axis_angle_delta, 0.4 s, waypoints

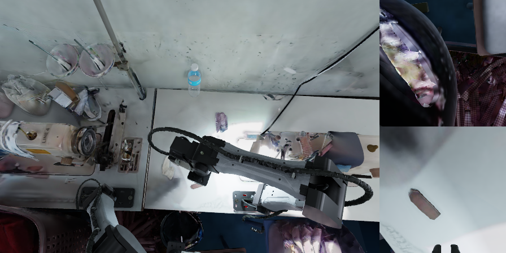R 85 -57 80, -7 3 -100, 93 -36 -8, 9. L -186 30 -126, 13 4 -99, -99 12 -12, 6. Camera -21 -18 782, 38 0 -93, 2 -100 1

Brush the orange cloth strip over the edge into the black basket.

right position: -1.6 0.3 -1.5; rotation: -0.57 0.82 0.07 2.0; gripper: 1.0
left position: 1.7 -1.0 1.0; rotation: -0.90 -0.20 -0.40 2.7; gripper: 0.0
